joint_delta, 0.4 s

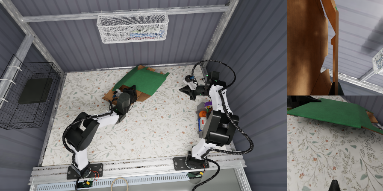R joints -19 100 81 -57 -59 -73, 384 -287 195, 40 77 -50, 88 -47 0, 0. L joints -40 113 60 43 -18 -108, 459 -4 154, 92 -35 -16, 24 18 95, 2. Camera -87 -37 962, 51 -2 -86, -7 -100 -1

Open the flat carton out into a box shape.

L594425568329730421498
